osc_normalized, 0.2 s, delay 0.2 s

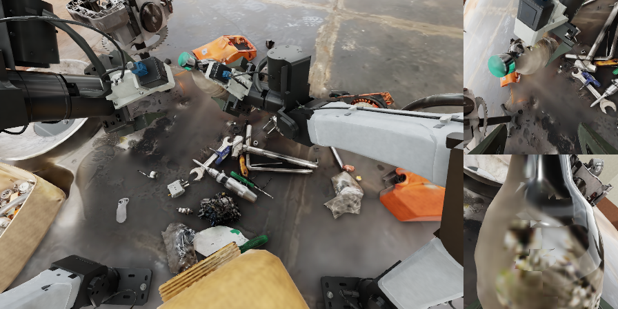R 440 45 201, 57 78 -26, 74 -35 57, 74. L 320 159 282, 62 -47 -63, -78 -29 -56, 72. Camera 54 0 563, 47 3 -88, 3 -100 -2

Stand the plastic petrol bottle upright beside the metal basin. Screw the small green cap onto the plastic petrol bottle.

[0.001, 0.151, 0.015, 0.081, 0.068, 0.027, -0.39, -0.040, 0.129, -0.034, 0.023, 0.014, 0.111, -0.67]
